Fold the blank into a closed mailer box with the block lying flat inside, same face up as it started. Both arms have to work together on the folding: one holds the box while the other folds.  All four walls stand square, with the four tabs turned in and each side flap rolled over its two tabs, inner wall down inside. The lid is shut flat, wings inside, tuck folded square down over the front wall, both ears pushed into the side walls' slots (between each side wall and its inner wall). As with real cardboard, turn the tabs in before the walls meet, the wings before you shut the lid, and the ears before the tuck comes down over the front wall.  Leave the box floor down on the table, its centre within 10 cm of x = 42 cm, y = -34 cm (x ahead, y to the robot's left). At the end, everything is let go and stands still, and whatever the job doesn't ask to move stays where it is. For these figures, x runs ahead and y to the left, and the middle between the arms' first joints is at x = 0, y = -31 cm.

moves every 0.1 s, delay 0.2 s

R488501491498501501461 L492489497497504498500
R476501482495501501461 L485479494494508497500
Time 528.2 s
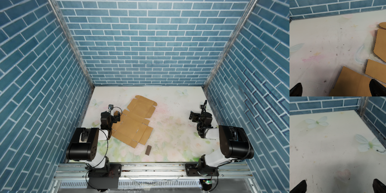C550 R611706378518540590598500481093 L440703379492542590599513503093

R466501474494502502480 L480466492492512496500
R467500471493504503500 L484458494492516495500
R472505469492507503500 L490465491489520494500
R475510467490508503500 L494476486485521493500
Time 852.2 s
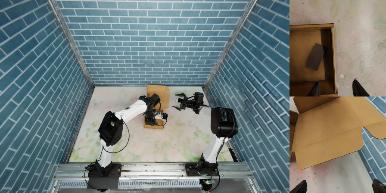C550 R564692408414525544522439576091 L516697351524597499489502401045

R490479520522482502500 L495508499497500503500
R489487519516488502500 L495508499497500503500
R490487511512492501500 L495508499497500503500
R485482508511494501500 L495508499497500503500
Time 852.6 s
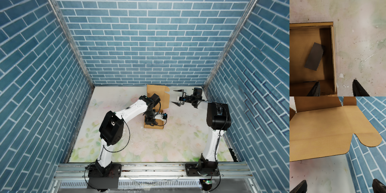C550 R562692415408518536513430570091 L516698350524597498489501401045

R481475506512494501500 L495508499497500503500
R478473506512495501500 L495508499497500503500
R478474506510496501500 L495508499497500503500
R482476505509497501500 L495507500497500502500
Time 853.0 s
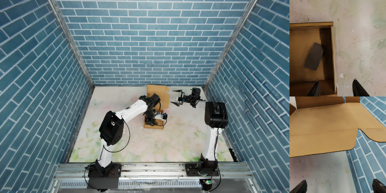C550 R559693416407518534512429569091 L516698350524597498489501401045

R485478506509498501500 L496504500
R487478507508499500500 L498501500
R487479506508499500500
R486480506508499500500
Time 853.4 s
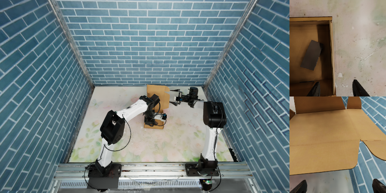C550 R555692416407517532511428569091 L515700350522598496490498400045

R488479506508499501500
R491479506508499501500
R494480505508499501500
R495481505508499500500
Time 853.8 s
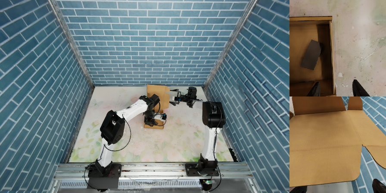C550 R553692416407517532511428569091 L514700350521598496490498401045

R495481504508499500500
R495482504507498500500
R495481504507498500500
R495482504507498500500
R495481504508498500500
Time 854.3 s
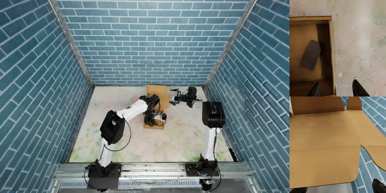C550 R553692416407517533511428569091 L514700350521598496489498401045

R495480504508498500500
R495481504508498500500
R495481504508498500500
R495480504508498500500
R495481504508498500500
R495480504508498500500
R495480504508498500500
R495481504508498500500
R495480504508498500500
R495481504508498500500
R495480504508498500500
R495480504508498500500
R495480504508498500500
R495480504508498500500
R495480504508498500500
R495482504508498500500
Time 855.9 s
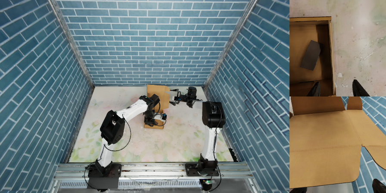C550 R553692416407517533511428569091 L515700350522598496489498401045

R496485502507498500500
R497489501505499501500
R499491500504499501500
R499491500504499501500
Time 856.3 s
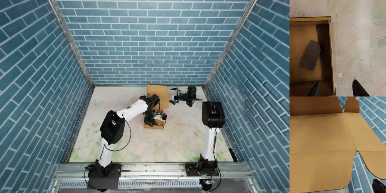C550 R552689417407516533510426566091 L515700350522598496489498401045

R499492499
R499493499
R499493499
R499494499
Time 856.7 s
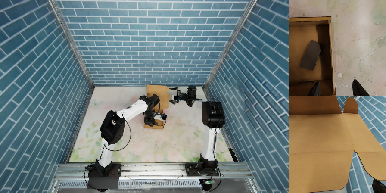C550 R552688418407515533510424565091 L515700350522598496489498401045

R499494499 L501511500
R499494499 L502523500
R499494499 L502534499500499501500
R499494499 L502541498
R499494499 L503540500
R499495498 L503537502
